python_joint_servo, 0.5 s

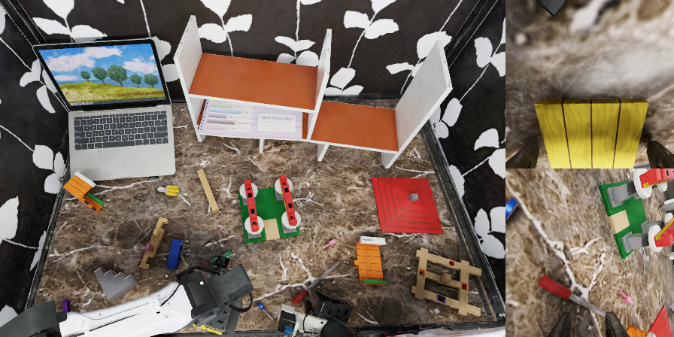R joints 96 66 28 -35 46 10, 101 -97 78, 70 26 -66, 71 -28 64, 31. L joints -63 82 36 -45 0 -44, 89 131 15, 0 -1 -100, -32 -95 1, 93. Camera 22 40 818, 49 -2 -87, -3 -100 1
right.servo_j([1.676, 1.153, 0.481, -0.619, 0.807, 0.166])
right.gripper.move(0.031)
left.servo_j([-1.105, 1.425, 0.626, -0.779, -0.004, -0.774])
left.gripper.move(0.093)

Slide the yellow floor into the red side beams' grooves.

right.servo_j([1.676, 1.153, 0.481, -0.619, 0.806, 0.166])
left.servo_j([-1.103, 1.432, 0.629, -0.778, -0.005, -0.771])
left.gripper.move(0.060)
